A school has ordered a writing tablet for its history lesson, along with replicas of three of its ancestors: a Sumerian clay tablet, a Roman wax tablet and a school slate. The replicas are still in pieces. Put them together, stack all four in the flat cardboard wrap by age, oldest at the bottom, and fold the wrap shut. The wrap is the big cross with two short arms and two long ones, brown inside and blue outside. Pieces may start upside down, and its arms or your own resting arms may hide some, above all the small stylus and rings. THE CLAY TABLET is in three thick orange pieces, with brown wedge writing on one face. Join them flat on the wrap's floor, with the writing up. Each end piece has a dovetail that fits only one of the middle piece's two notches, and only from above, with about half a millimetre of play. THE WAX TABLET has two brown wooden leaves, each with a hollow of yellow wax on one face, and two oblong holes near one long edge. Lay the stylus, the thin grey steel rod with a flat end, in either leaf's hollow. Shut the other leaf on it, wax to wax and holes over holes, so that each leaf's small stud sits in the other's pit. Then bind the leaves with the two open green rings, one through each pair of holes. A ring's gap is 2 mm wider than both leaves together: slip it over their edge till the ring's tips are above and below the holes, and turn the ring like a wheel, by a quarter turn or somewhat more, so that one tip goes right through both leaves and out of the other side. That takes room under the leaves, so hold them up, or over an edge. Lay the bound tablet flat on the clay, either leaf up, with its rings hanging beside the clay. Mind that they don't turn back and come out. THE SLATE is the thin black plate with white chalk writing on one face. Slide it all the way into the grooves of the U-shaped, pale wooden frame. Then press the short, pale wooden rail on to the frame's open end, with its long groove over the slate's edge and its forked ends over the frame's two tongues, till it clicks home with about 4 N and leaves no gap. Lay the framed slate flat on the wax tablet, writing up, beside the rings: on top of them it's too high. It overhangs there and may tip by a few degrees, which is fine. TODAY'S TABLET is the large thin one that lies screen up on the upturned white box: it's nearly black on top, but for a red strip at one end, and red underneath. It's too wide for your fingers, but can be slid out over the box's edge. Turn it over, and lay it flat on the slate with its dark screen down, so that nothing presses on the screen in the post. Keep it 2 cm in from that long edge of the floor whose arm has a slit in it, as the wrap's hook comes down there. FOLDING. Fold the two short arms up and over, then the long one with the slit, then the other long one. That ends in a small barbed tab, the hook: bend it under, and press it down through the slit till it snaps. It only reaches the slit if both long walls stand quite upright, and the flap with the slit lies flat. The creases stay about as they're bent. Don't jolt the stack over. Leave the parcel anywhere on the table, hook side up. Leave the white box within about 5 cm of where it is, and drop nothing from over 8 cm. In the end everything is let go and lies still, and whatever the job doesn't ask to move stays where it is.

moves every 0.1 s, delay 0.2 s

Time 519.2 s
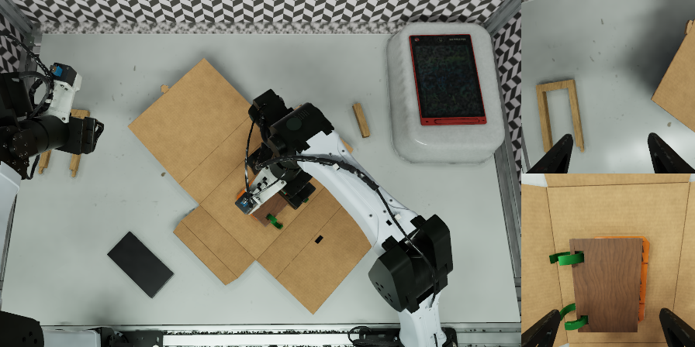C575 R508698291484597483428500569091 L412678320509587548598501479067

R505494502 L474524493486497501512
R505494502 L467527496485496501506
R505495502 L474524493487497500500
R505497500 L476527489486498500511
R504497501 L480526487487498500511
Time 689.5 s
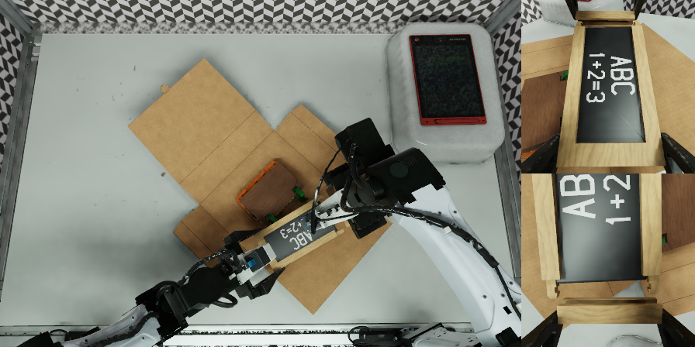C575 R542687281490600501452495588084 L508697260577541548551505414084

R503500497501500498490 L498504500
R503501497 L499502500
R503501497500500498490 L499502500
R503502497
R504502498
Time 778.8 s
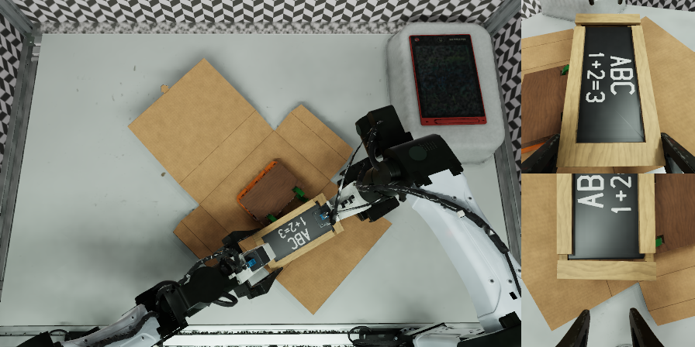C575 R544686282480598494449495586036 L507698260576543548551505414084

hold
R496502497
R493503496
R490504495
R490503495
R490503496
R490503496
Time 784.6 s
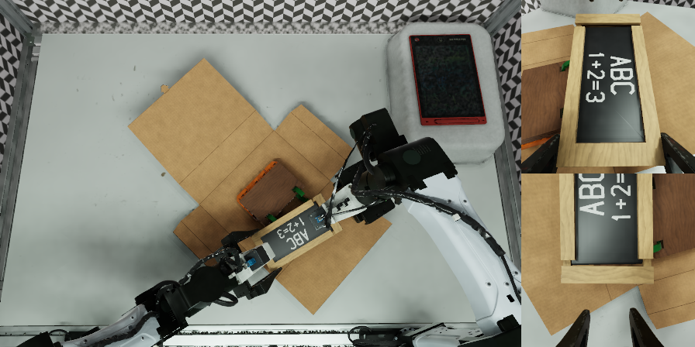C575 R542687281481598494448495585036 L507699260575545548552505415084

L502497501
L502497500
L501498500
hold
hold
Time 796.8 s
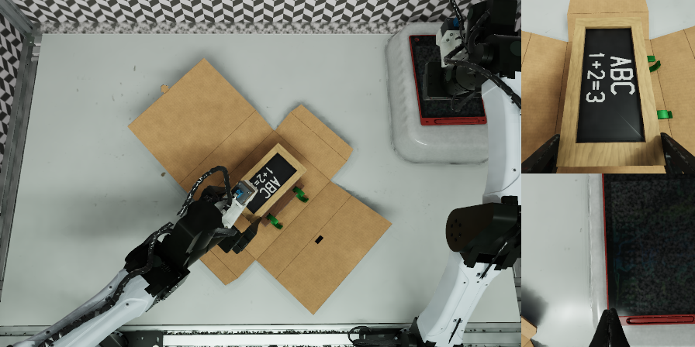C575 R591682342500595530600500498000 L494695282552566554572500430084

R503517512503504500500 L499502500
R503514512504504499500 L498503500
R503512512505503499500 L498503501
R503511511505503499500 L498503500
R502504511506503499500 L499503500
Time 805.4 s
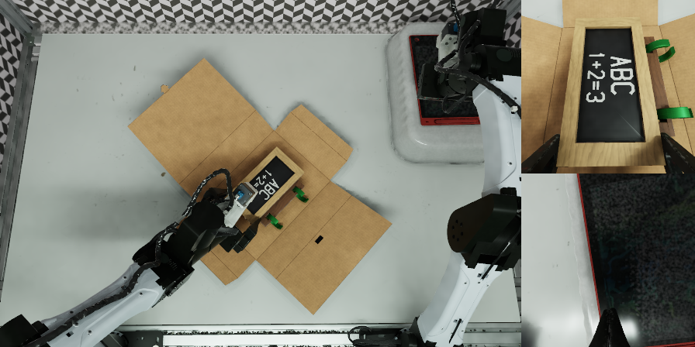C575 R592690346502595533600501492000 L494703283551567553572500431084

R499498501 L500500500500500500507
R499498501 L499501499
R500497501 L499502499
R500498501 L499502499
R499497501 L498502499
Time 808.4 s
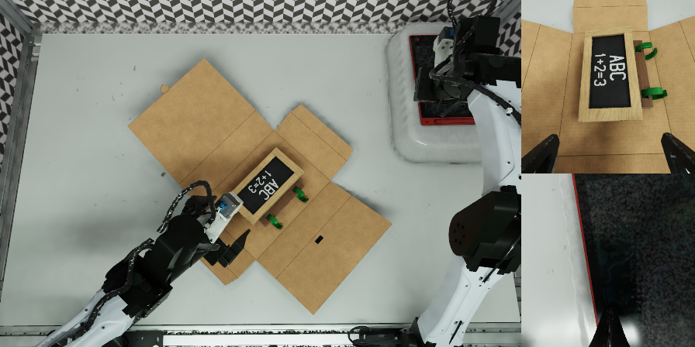C575 R592694347502593535600501491000 L487693276552566554572501431091

R505510482 L497502497
R506510480497500500500 L497502497
R506510481497500501500 L498502497
R505510484497499501500 L498502497
R504510486497499500500 L498502497
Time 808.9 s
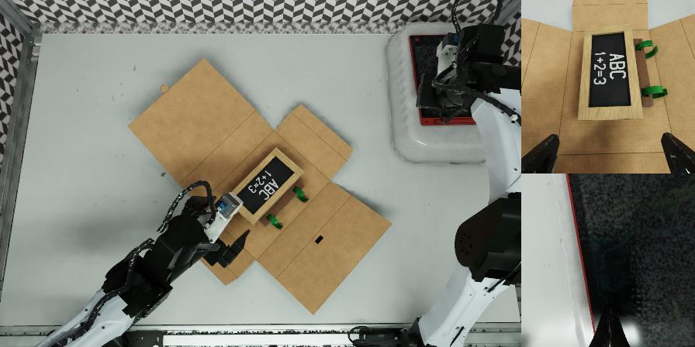C575 R594694342503593536599501489000 L487694276552566554572501431091

R503510487497499500500 L498502497
R502510486497498500500 L498502497
R503510485497498501500 L498502497
R503510486497499501500 L498501498
R502510490496499501500 L499500498
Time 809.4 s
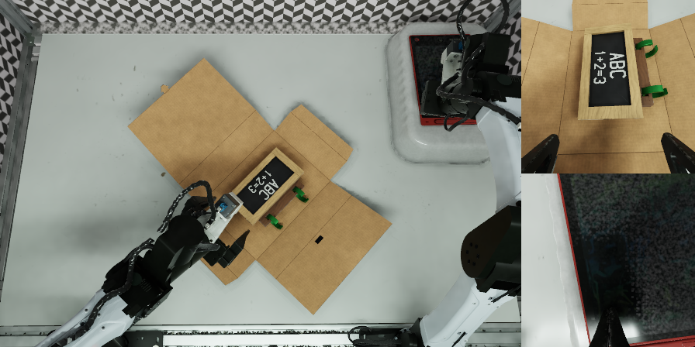C575 R595694339503593536599501489000 L487694276551567554572501431091

R500510493497498501500
R499510494497498501500 L500498500
R498510494497498501500 L500497500
R499510494497499501500 L500497500
R499510494497499501500 L500497500
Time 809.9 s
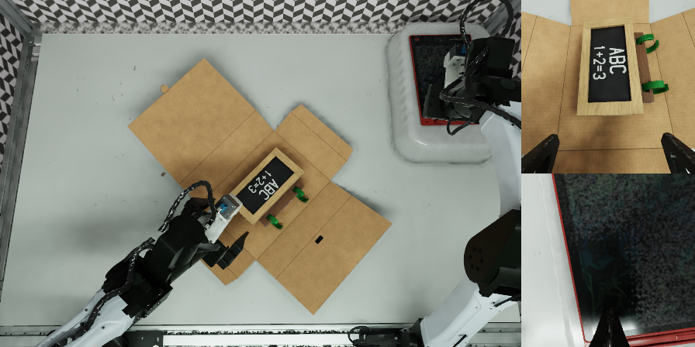C575 R596694338503593536599501489000 L487695275550568553572501431091

R499510494497499501500 L500497501
R499510494497499501500 L500497501
R499510494497499501500 L501497500
R499509494496499501500 L501497500
R499509494496499501500 L501497500
R499509494496499500500 L501497500
R499509494496499500500 L501497500
R498488496497500501500 L501497500
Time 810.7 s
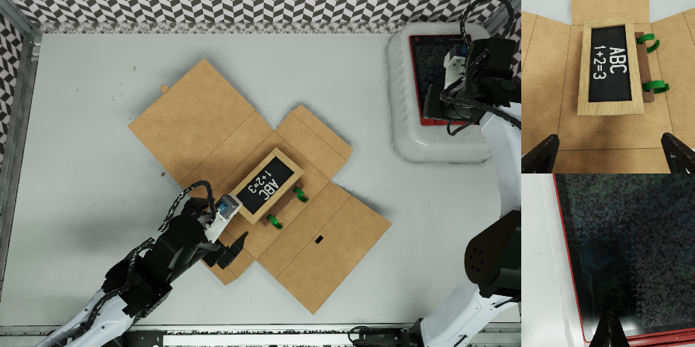C575 R596694338503593537599501490000 L486695275550568553572501431091

R497466499498502502500 L501497500
R494461511503507506500 L501497500
R492467524509512509500 L501497500
R490490525508516513500 L501498500
R488502527507517516500
R490501534510519517500
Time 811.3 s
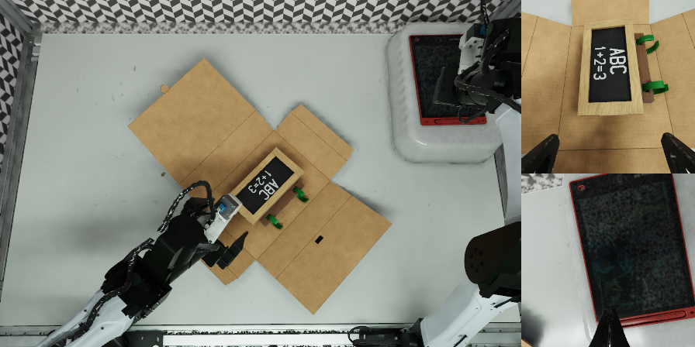C575 R596681341502590543598507482000 L486694275550568553572501431091

R491497539513520516500
R492494540514520516500
R493493541515521516500
R494495541514521516500
R494496541514521516500
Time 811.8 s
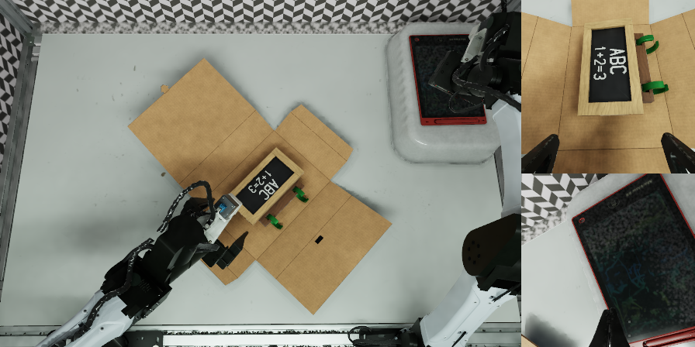C575 R594680350498585553588527461000 L486694275550568553572501431091

R494498540513521517500
R494499539513520517500
R494499537513520517500
R494499537513521517500
R494500535512521517500
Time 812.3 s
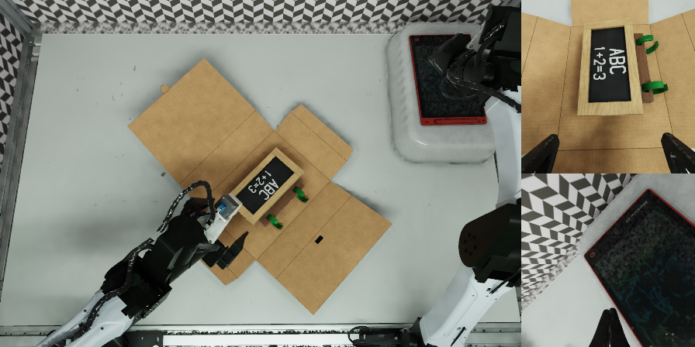C575 R595680360497578563569547445000 L486694275551568553572500431091

R495502535512521517500
R497503533512521518500
R498503532511521518500
R498504531511521518500
R497505531510520518500
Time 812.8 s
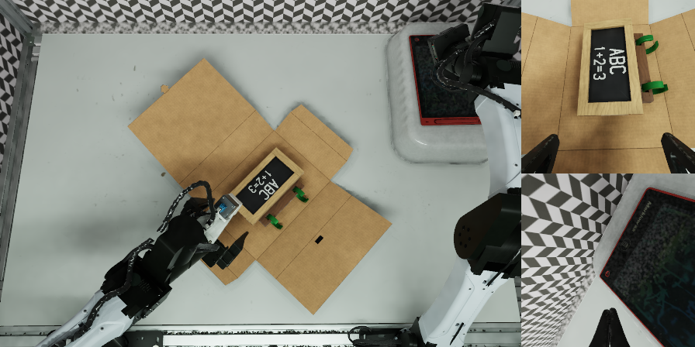C575 R594681368499571571541565436000 L486694275551568553572500431091

R496506530510520519500
R496505530511519519500
R496508530509516516500
R496509530508512512500
R495509528507509509500
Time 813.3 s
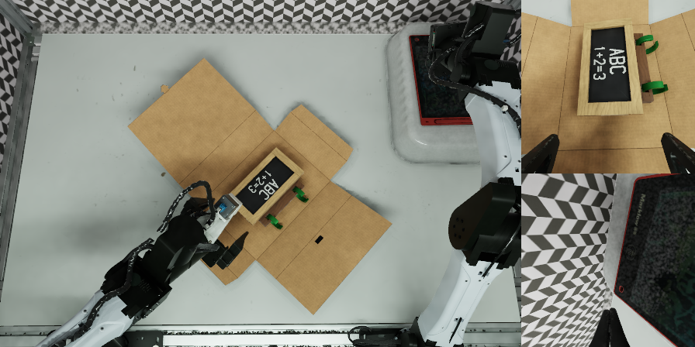C575 R594684375500566576510575435000 L486694275551568553572500431091

R494510524505507506500
R494506518504505504500
R494505517504503502500
R495507515503502500500
R495509516503501500500
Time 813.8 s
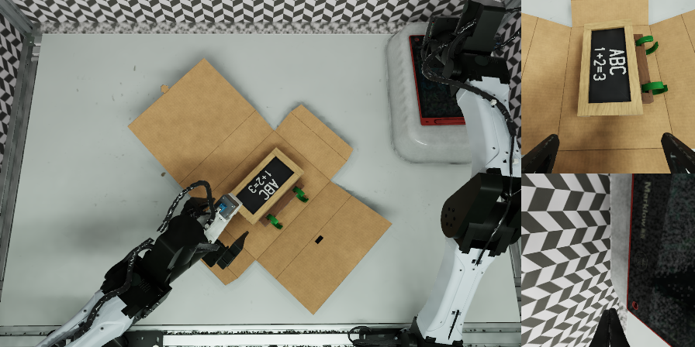C575 R594686381501563578499578437000 L487694275551568553572500431091

R495512516
R494513515
R494510513
R494508510
R493507507
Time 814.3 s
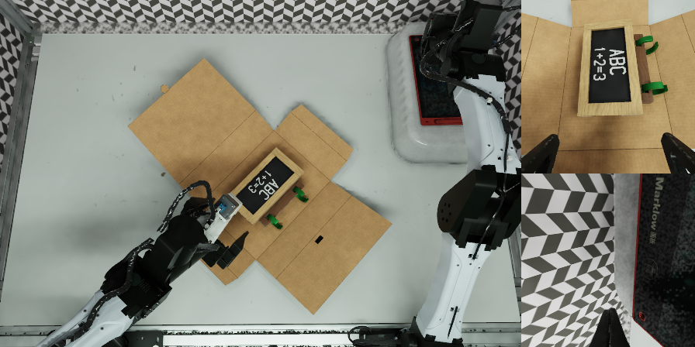C575 R594688384501561579498579439000 L487694275551568553572500431091

R493507507
R493508507
R493508507
R493508507
R493509506
R493509506
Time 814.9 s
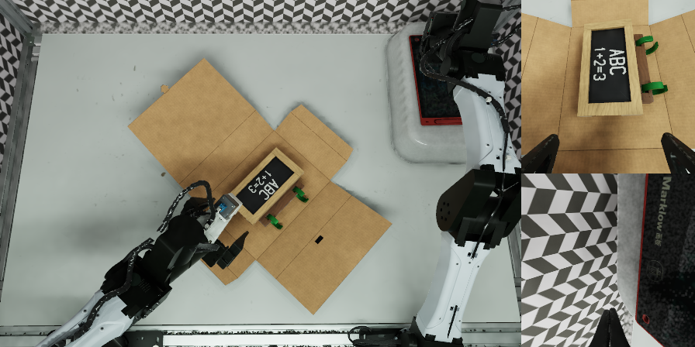C575 R594687385501561579498579439000 L487694275551568553572500431091

R493509506
R493509506
R493509506
R494508506
R497504505
R501498504
R503495503
R503495502
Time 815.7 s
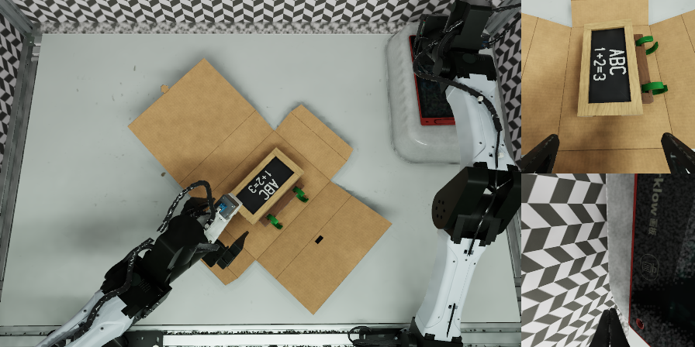C575 R592691385500562578498578438000 L487694275551568553572500431091

R503497501
R503497502
R503497502
R503497502
R502497502
R503497501
R503497501
R502498501
R502501501
R502504502500501499500
R502508502
R502511501
R501512501499500500500
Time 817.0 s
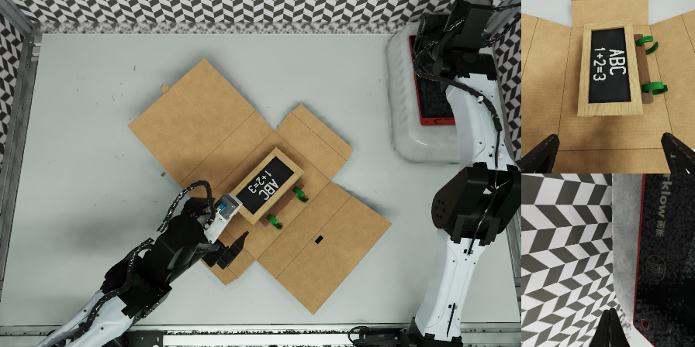C575 R592691386501562579498579438000 L487694275551568553572500431091

R501513501
R500517501
R500517501498500500500
R500514500
R500511500
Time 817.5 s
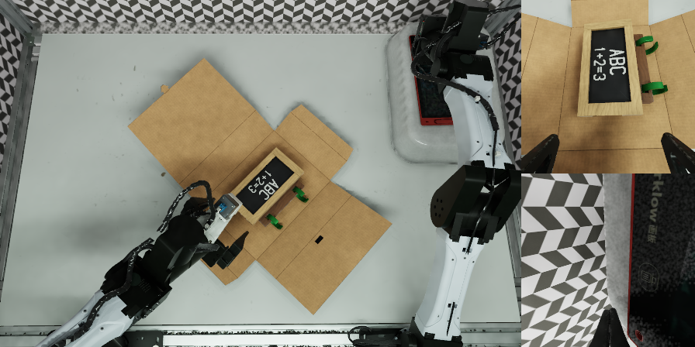C575 R593693386502562578498578438000 L487694275551568553572500431091

R502506495
R504504491498501500500
R503504486497501500500
R503504481494501500500
R503504477493500500500
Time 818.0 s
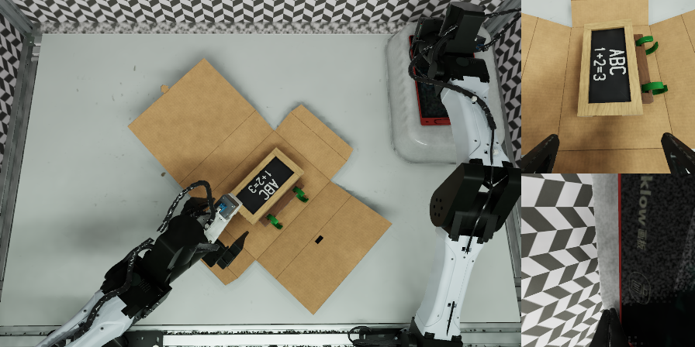C575 R593695387502561579498579439000 L487694275551568553572500431091

R503505476493500500500
R503505476492500500500
R502505477492500500500
R502506479493500500500
R502506478493500500500
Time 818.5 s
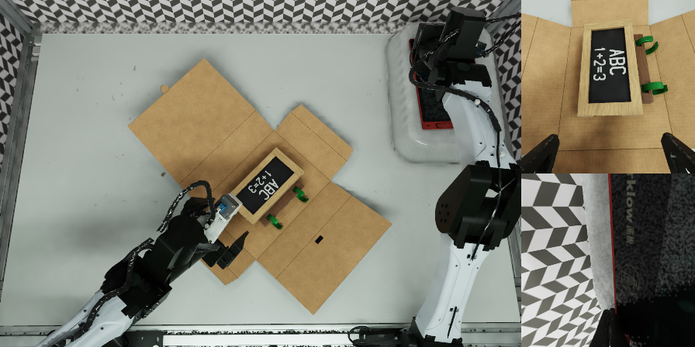C575 R592695383502563578498578437000 L487694275551568553572500431091

R502506478492500500500
R502506479492500500500
R502506481493500500500
R502507482493500500500
R502507484493500500500
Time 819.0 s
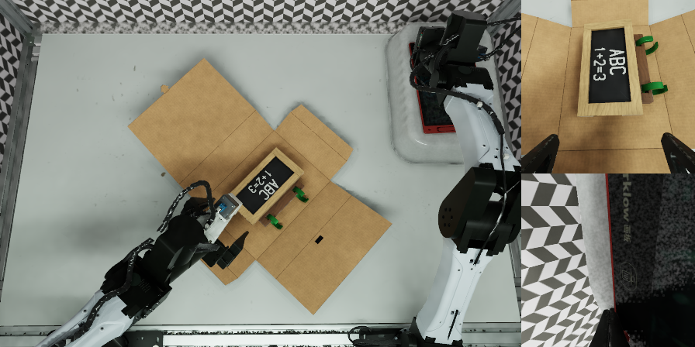C575 R592695380502564577498577436000 L487694275551568553572500431091

R502507485493500500500
R502507485493500500500
R502507485494500500500
R503507485494500500500
R503507485493500500500
R502507486493500500500
R502507486493500500500
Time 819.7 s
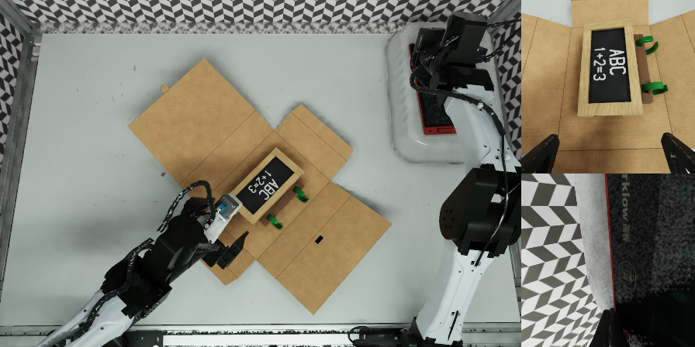C575 R592695379502564577498577436000 L487694275551568553572500431091

R502507486493500500500
R502507486493500500500
R503507486493500500500
R502506487494500500500
R502506489495500500500
R503507490495500500500
R503507491496500500500
R503507491496500500500
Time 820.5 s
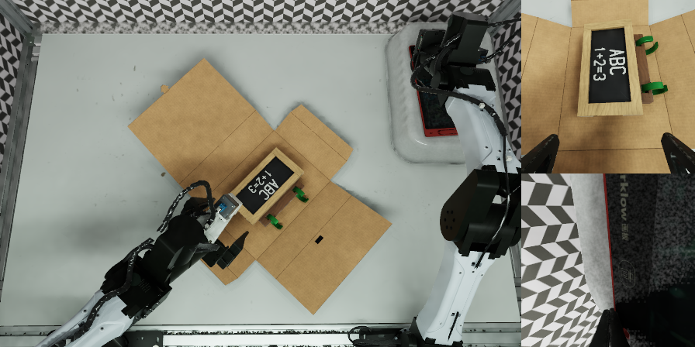C575 R592695378502565576498576435000 L487694275551568553572500431091

R503506492496500500500
R503507492496500500500
R503507492496500500500
R503507492496500500500
R503507492496500500500
R503507492496500500500
R503506493496500500500
R503506494497500500500
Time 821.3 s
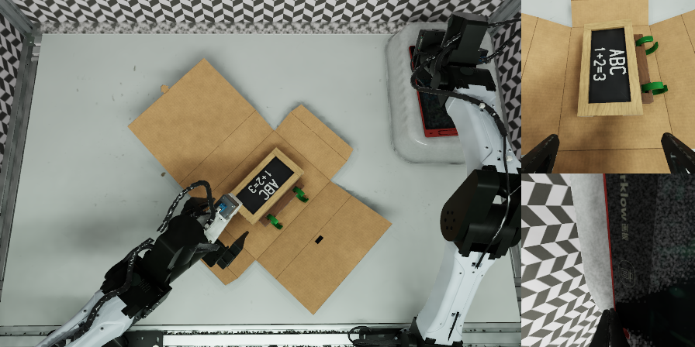C575 R592695378502566575498575434000 L487694275551568553572500431091

R502506496
R502505496
R502505497
R502505497
R502505497
R502505497
R502505497
R502505497
R502505497
R502505498
R501505498
R501505498
R501505498
R501505491497500500500
R501505485496500500500
R500506479495500501500
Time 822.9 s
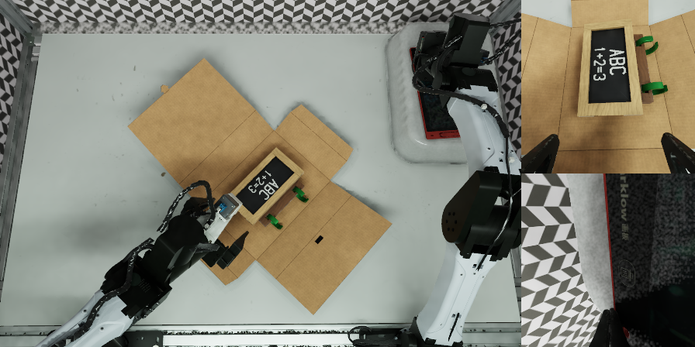C575 R592695376502567574499574433000 L487694275551568553572500431091

R499506478495500501500
R498507478495500501500
R497507479494500501500
R497508479494500501500
R496508478494500501500
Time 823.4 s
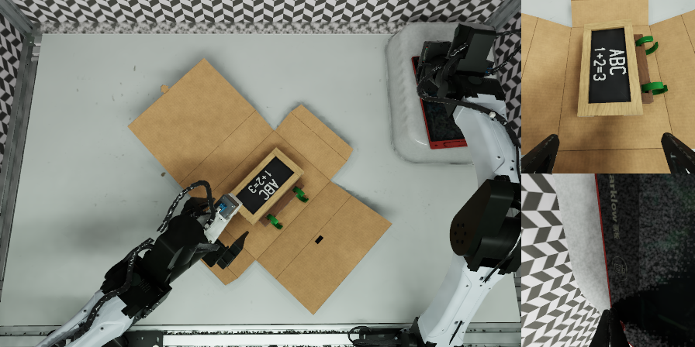C575 R593694367502570571498571430000 L487694275551568553572500431091

R496508484495500500500
R497508486496500500500
R497507487496499500500
R497508486496499500500
R498507490496500500500
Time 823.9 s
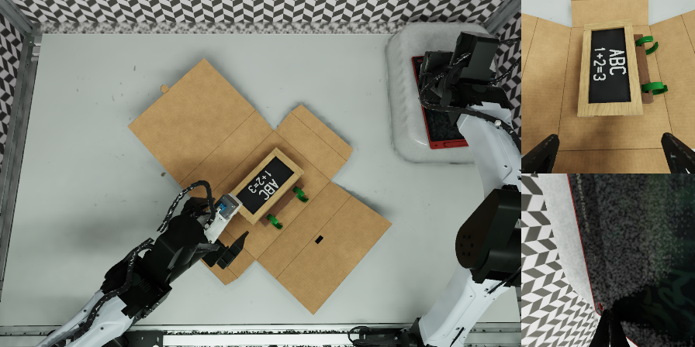C575 R593694361502573568498568427000 L487694275551568553572500431091

R498508491496500500500
R497508491496500500500
R497508489496500500500
R498508488496500500500
R498508489496500500500
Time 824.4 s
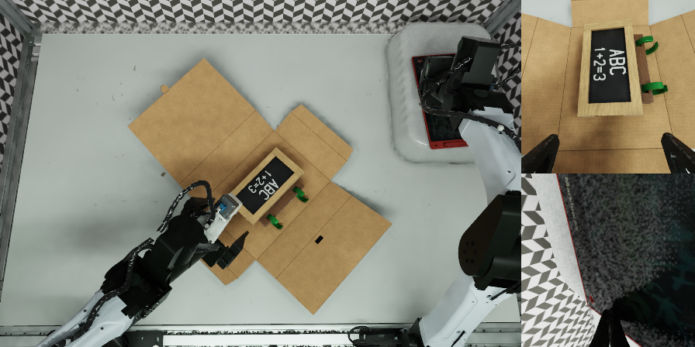C575 R593694358502575567498567425000 L487694275551568553572500431091

R498507492497500500500
R498508496
R498508497
R498507498
R498507498
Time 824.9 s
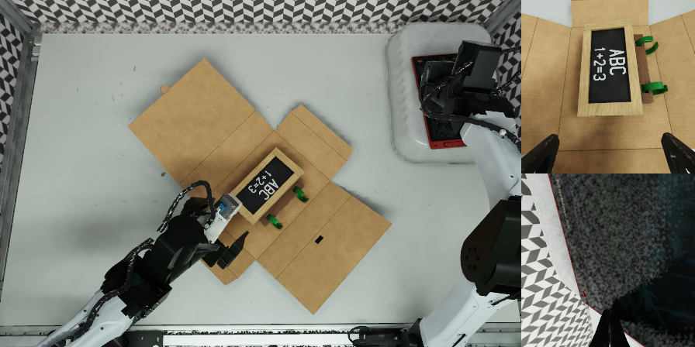C575 R593694355502575566498566425000 L487694275551568553572500431091

R498507498
R498508498
R498507498
R499507498
R498507498
R498507498
R499507498
R499507498
R497497501
R496487503
R496487515
R497488530500499500500
R498490542503499500500
R497493542505499500500
R496493536505499499500
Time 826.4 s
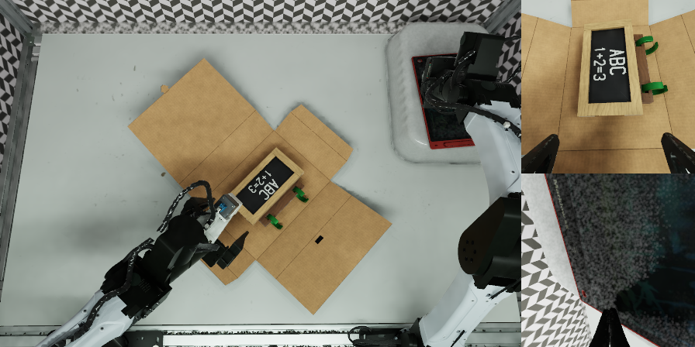C575 R593693358501580559497559420000 L487694275551568553572500431091

R496490528506500499500
R496491527506500499500
R496491526506500499500
R496491528507500499500
R495491527507500499500
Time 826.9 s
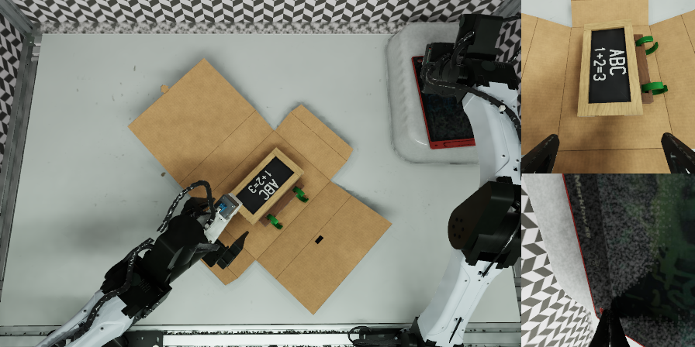C575 R594694364501582558497558418000 L487694275551568553572500431091

R494491526507500499500
R494491526507500499500
R493492526507500499500
R493492523507499500500
R492492520507499500500
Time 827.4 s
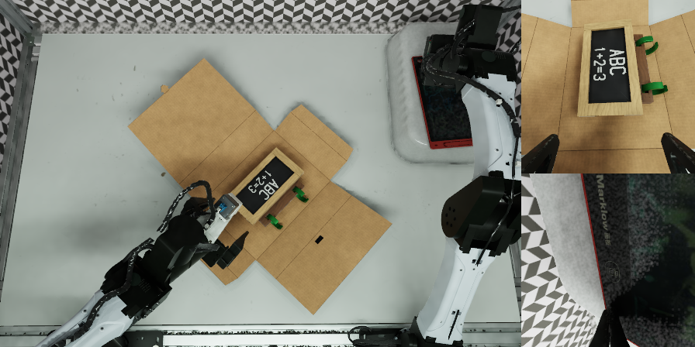C575 R595694368501582557497557418000 L487694275551568553572500431091

R492492517507499500500
R492492517508499500500
R492492517508499500500
R492492517508499500500
R492492517508499500500
R492492517508499500500
R492492517508499500500
R492492517508499500500
R494493515507500500500
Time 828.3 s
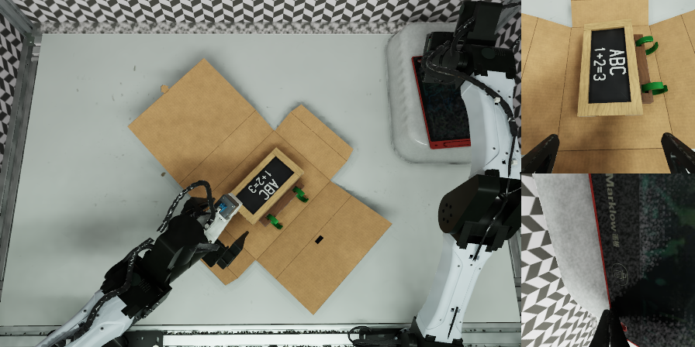C575 R594694370501581558497558419000 L487694275551568553572500431091

R497495511505500500500
R500494509504501500500
R502494508504501500500
R502493509504501499500
R502491508505500499500
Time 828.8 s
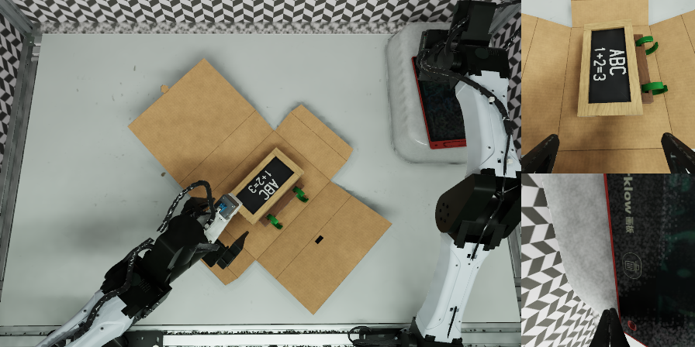C575 R592695371501580559498559420000 L487694275551568553572500431091

R502491508505500499500
R501491508505500499500
R501491507504500499500
R501491507504500499500
R501491507504500499500
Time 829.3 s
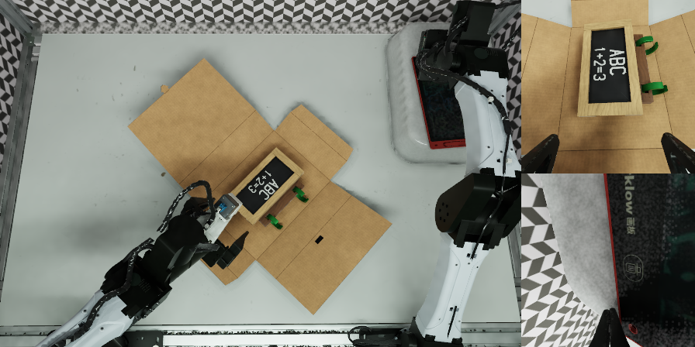C575 R592694372501580560498560420000 L487694275551568553572500431091

R501491507504500499500
R501491507504500499500
R501491507504500499500
R501491506504500499500
R501492506503500499500
R501495504
R501496503
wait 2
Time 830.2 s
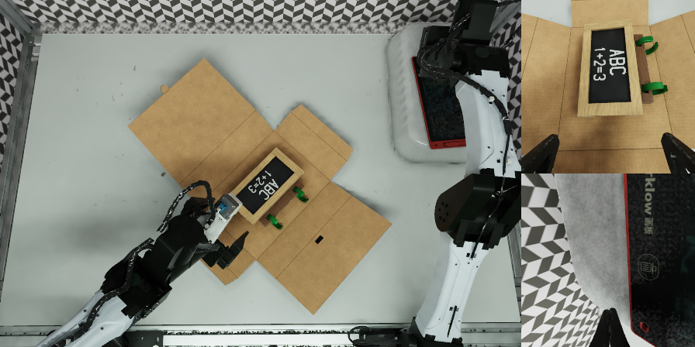C575 R592692373501578562498562422000 L487694275551568553572500431091

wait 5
R500503499
R500507499
R500510498
R500514498
R500513498
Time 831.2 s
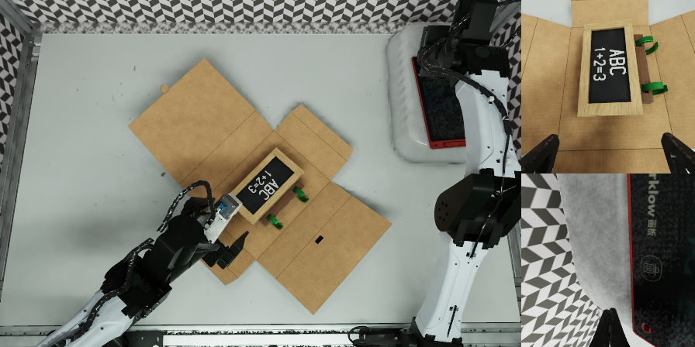C575 R593693373501578562498562422000 L487694275551568553572500431091

R500508498
R501508492498501501500
R502509486495501501500
R502509481492501501500
R502510476490501501500
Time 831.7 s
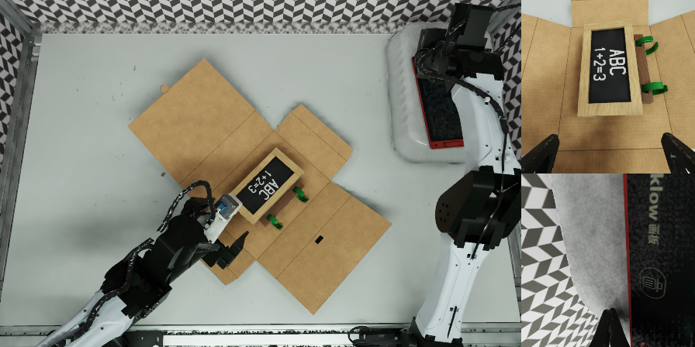C575 R593695375502576565498565424000 L487694275551568553572500431091

R502510472489501501500
R502509469488501501500
R502509468487501502500
R502510467487501502500
R501510466486501502500
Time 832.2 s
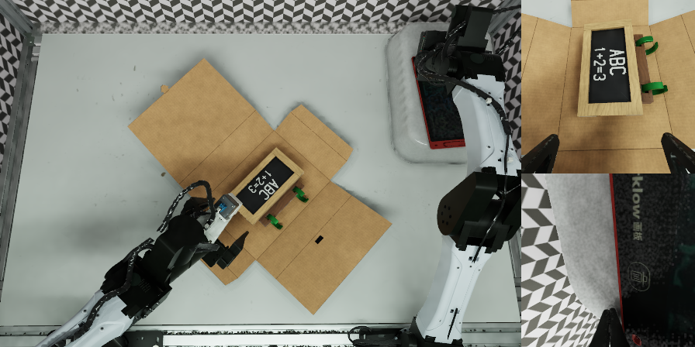C575 R592695372502578563498563422000 L487694275551568553572500431091

R500510465486500502500
R500510465486500501500
R501511466486500501500
R501511467487501501500
R501510468487501502500
